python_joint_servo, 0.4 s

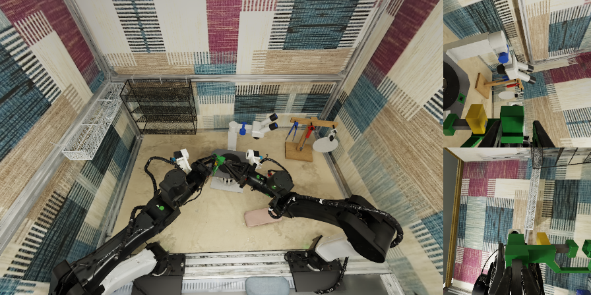R joints 44 83 35 64 -19 96, 270 27 312, 44 86 25, 10 23 -97, 10. L joints -40 53 40 10 -3 -75, 280 83 332, 80 -60 -6, -11 -24 97, 31. Camera -112 56 884, 63 -1 -77, -3 -100 -1
right.servo_j([0.765, 1.453, 0.618, 1.124, -0.325, 1.674])
right.gripper.move(0.010)
left.servo_j([-0.698, 0.922, 0.702, 0.174, -0.054, -1.313])
left.gripper.move(0.031)

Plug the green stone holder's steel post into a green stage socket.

right.servo_j([0.763, 1.454, 0.617, 1.137, -0.354, 1.677])
right.gripper.move(0.000)
left.servo_j([-0.707, 0.798, 0.669, 0.079, -0.063, -1.313])
left.gripper.move(0.048)
